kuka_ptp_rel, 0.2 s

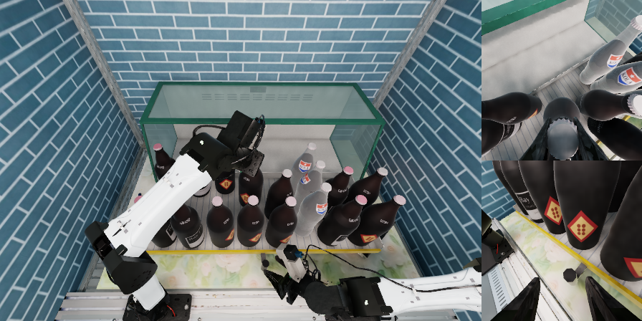R joints 92 47 18 -5 34 35, 88 -45 138, 55 69 -46, 70 -69 -20, 55. L joints -42 99 113 -61 -6 -8, 342 16 329, 57 -38 -72, -54 -84 1, 27. Camera -61 61 798, 65 -2 -76, -1 -100 1

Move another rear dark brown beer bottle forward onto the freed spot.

R: GRIP(55.4)
L: PTP_REL {A1 -0.79, A2 -1.73, A3 -2.71, A4 0.86, A5 -0.11, A6 -0.04}
L: GRIP(0.0)
